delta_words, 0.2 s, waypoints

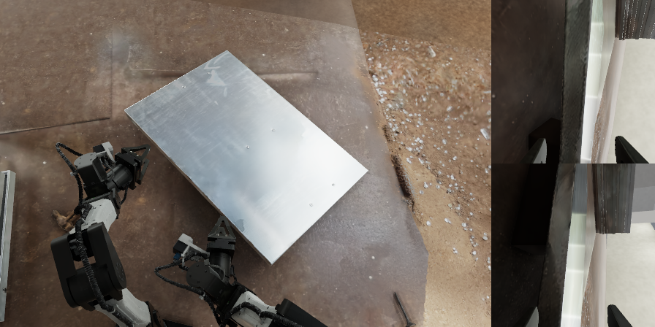R -62 967 250, 2 25 97, 14 -96 25, 54. L -283 972 456, 46 40 79, 24 -91 33, 54. Camera 1081, 0 91 40, 100 0 0

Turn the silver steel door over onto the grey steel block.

R down 3 near 3 tipaway 5 cw 2 open 1 L right 19 down 4 near 2 tipaway 4 cw 6 tipright 3 open 1
